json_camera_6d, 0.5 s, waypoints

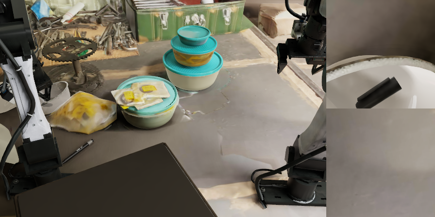R 375 -109 896, 2 55 84, 100 3 -4, 91. L -390 -39 1061, 9 69 72, -61 -53 59, 11. Camera 643, 0 -81 -59
{"right": {"position": [0.375, -0.109, 0.896], "rotation": [0.045, -0.838, 0.544, 0.999, 0.026, -0.042], "gripper": 0.091}, "left": {"position": [-0.390, -0.039, 1.061], "rotation": [-0.787, 0.493, -0.370, -0.610, -0.533, 0.587], "gripper": 0.011}}

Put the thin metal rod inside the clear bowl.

{"right": {"position": [0.375, -0.109, 0.896], "rotation": [0.044, -0.838, 0.544, 0.999, 0.025, -0.043], "gripper": 0.092}, "left": {"position": [-0.392, -0.048, 1.054], "rotation": [-0.788, 0.494, -0.368, -0.610, -0.538, 0.582], "gripper": 0.025}}
